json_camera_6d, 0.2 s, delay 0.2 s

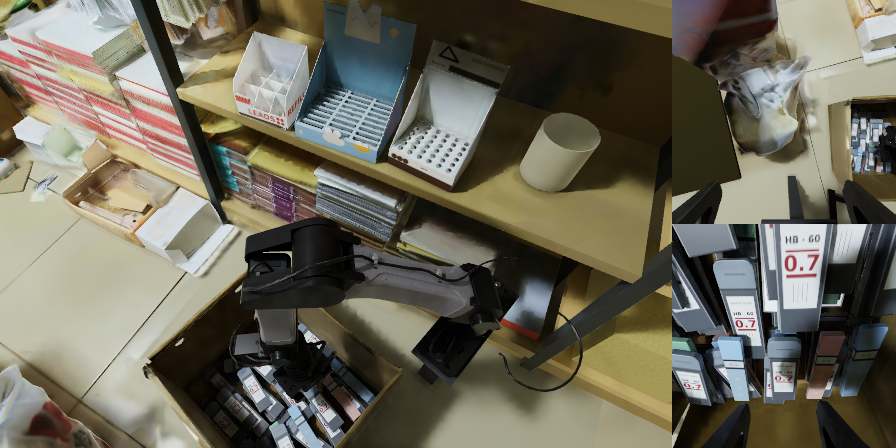R -54 347 867, 16 70 69, 75 -54 38, 49. L -439 249 288, -32 24 92, 69 -60 40, 92. Camera 1023, 0 -56 -83
{"right": {"position": [-0.054, 0.347, 0.867], "rotation": [-0.648, -0.458, 0.609, 0.746, -0.544, 0.384], "gripper": 0.049}, "left": {"position": [-0.439, 0.249, 0.288], "rotation": [-0.647, -0.762, -0.027, 0.692, -0.601, 0.400], "gripper": 0.092}}

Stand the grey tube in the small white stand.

{"right": {"position": [-0.047, 0.350, 0.866], "rotation": [-0.632, -0.445, 0.635, 0.752, -0.553, 0.360], "gripper": 0.049}, "left": {"position": [-0.439, 0.249, 0.288], "rotation": [-0.647, -0.762, -0.027, 0.692, -0.601, 0.400], "gripper": 0.092}}
